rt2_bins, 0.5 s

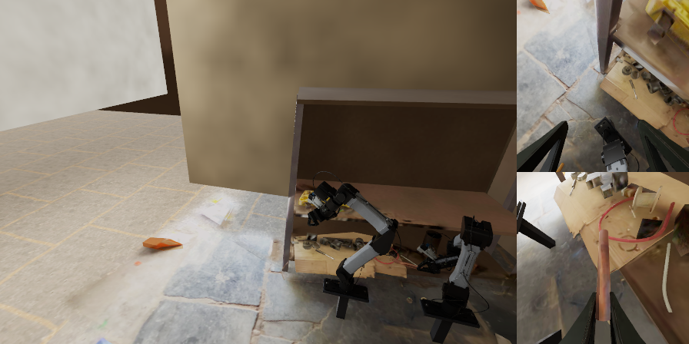R 252 -166 189, 12 75 -65, 90 -36 -25, 18. L 90 393 496, 32 39 -86, 76 -65 -2, 92. Camera -971 384 1232, 87 25 -42, 28 -96 0

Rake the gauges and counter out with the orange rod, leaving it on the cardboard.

0 139 170 126 126 116 142 255 128 128 128 128 128 128 0
